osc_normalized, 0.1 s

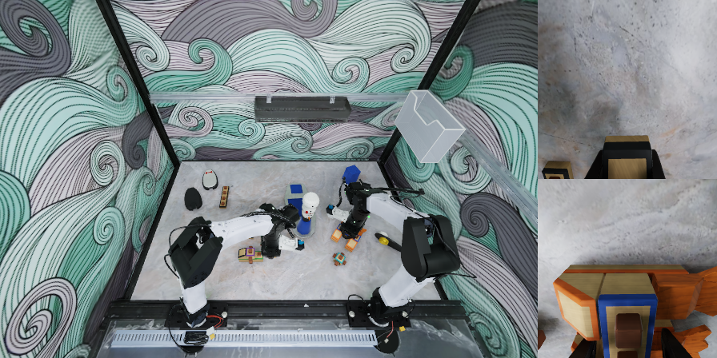R 288 -264 46, 2 0 -100, 77 -64 1, 48. L 195 55 63, 0 1 -100, -100 3 0, 31. Camera -138 68 869, 66 -1 -75, 0 -100 0

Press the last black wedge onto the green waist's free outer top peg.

[0.000, 0.000, 0.000, 0.000, 0.000, 0.000, 0.03, 0.001, -0.002, -0.024, -0.004, -0.004, -0.001, 1.00]
